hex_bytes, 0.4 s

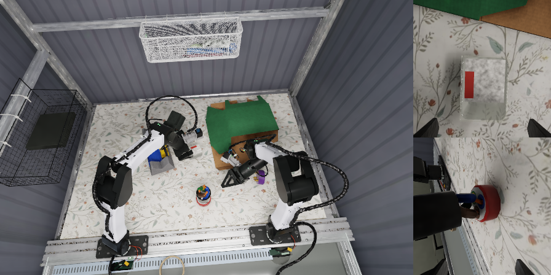R 70 887 291, -76 50 -41, 39 86 34, 61. L -101 884 459, 36 92 16, 40 0 -92, 82. Camera 962, -1 86 51, 100 1 0

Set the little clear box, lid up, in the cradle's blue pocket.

8008008008008008005B37ED8008147EB7E57EC1F1
